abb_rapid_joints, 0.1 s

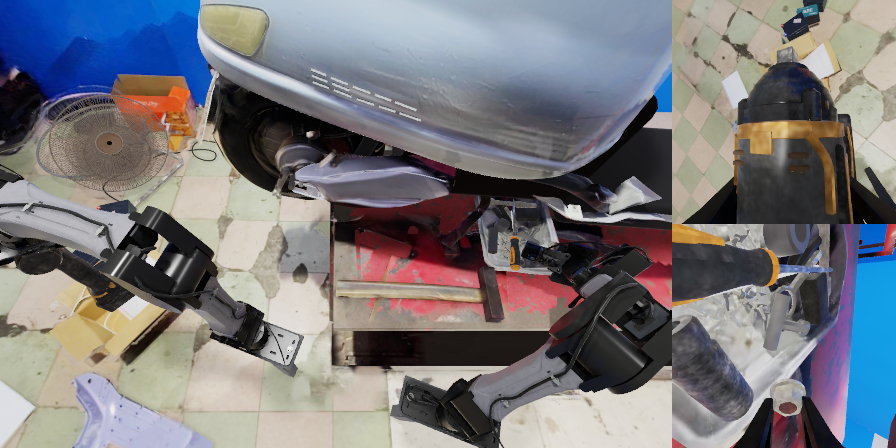R joints -33 112 63 5 -30 -113, 450 -412 66, 78 10 -61, 62 0 79, 22. L joints 93 92 96 -61 1 40, -20 631 261, -2 53 -85, 79 -51 -34, 65. Camera -83 -2 812, 48 17 -86, 34 -94 0
T_ROB_R: MoveAbsJ [-32.7,112.4,62.5,4.5,-30.2,-113.4], vmax, fine, tool0;
T_ROB_R: g_MoveTo 22.3;
T_ROB_L: MoveAbsJ [92.9,92.3,96.3,-61.4,1.3,39.8], vmax, fine, tool0;
T_ROB_L: g_MoveTo 64.9;

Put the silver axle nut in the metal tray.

T_ROB_R: MoveAbsJ [-32.2,115.8,64.6,5.1,-30.9,-111.2], vmax, fine, tool0;
T_ROB_R: g_MoveTo 0.0;
T_ROB_L: MoveAbsJ [92.8,92.2,96.3,-59.4,1.2,39.8], vmax, fine, tool0;
T_ROB_L: g_MoveTo 24.1;
